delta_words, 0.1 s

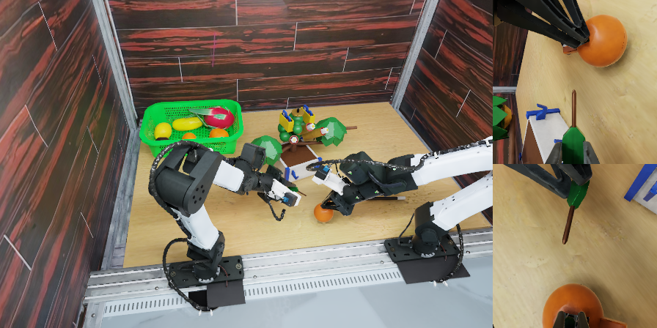R 234 761 636, -57 77 28, 47 3 88, 10. L 136 745 685, 83 50 25, -35 81 -46, 20. Camera 835, 0 68 73, 100 0 0

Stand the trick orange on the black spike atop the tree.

R left 15 up 23 away 7 tipaway 2 cw 1 tipleft 5 close 10 L right 2 up 10 away 11 tipaway 3 ccw 2 tipright 1 close 11
